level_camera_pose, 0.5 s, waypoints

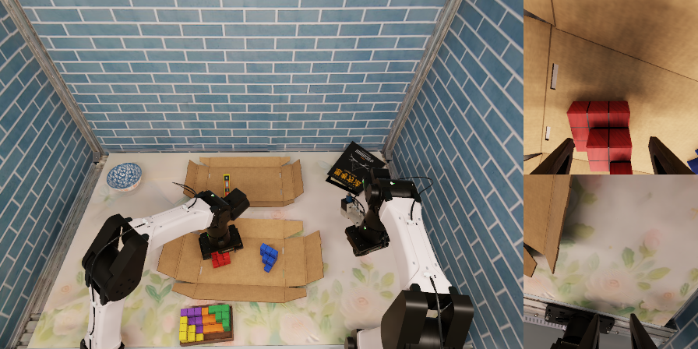R 259 728 352, -1 100 -1, 94 1 35, 27. L -113 857 406, 1 100 0, 95 0 32, 69. Camera 895, 0 77 64, 100 0 0
R565682338499600499594501535027 L472714351501600500595500532069

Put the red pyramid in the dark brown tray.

R565682338499600499594501535025 L472715351500600500595500531069
